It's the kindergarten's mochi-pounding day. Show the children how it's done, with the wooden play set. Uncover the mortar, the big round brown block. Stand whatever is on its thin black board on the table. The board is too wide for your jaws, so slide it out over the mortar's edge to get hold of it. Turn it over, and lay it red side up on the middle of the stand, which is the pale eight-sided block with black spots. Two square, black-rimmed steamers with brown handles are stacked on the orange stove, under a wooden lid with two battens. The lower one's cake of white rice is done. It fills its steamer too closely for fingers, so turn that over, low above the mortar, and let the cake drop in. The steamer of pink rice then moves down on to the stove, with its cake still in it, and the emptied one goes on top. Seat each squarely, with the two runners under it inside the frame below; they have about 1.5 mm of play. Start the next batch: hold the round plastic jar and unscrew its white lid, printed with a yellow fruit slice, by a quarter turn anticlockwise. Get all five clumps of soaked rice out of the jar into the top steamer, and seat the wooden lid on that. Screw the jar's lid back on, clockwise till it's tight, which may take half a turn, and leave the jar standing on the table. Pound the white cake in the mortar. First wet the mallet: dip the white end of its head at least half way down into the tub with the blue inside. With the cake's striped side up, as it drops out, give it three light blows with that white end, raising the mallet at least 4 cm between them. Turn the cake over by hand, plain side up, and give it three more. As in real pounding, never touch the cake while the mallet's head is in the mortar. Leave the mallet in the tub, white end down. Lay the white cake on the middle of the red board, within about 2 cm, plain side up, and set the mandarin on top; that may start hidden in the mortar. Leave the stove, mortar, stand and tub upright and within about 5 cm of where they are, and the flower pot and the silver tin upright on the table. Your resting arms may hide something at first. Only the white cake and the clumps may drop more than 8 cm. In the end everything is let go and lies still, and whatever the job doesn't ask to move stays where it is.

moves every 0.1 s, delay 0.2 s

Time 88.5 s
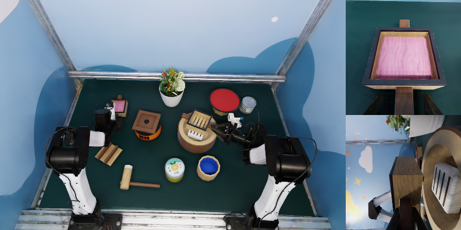C556 R546693362409500543499600499016 L429722393501557582600500499051

R500496500
R500497500
hold
hold
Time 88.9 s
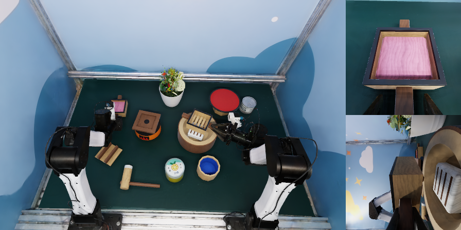C556 R546692362409499543499600499016 L429722393501557582600500499051

hold
L500500500500500500460
L500500500500500500460
L500500500500500500467
L499500500500499500481
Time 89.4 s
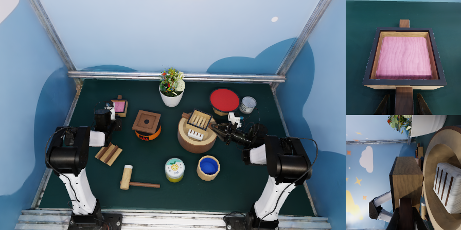C556 R546692362409499543499600499016 L429722393501557582600500499027

L499500500500499500481
L499500500500499500481
L499490498499500500490
L499479497
